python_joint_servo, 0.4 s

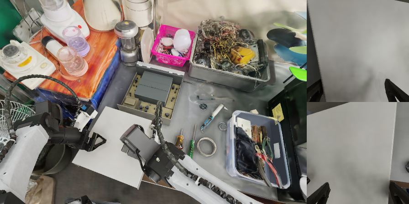R joints 55 89 63 -37 6 71, 226 69 111, 34 32 -88, -22 -89 -41, 93. L joints 25 82 54 -59 32 43, 255 249 98, 26 -47 -84, -37 -86 36, 93. Camera 84 9 699, 50 4 -86, 9 -100 1
right.servo_j([0.968, 1.554, 1.107, -0.643, 0.103, 1.242])
right.gripper.move(0.093)
left.servo_j([0.438, 1.436, 0.948, -1.035, 0.567, 0.744])
left.gripper.move(0.093)

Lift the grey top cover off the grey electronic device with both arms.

right.servo_j([0.940, 1.570, 1.061, -0.470, 0.131, 1.239])
left.servo_j([0.441, 1.474, 0.898, -1.098, 0.622, 0.747])
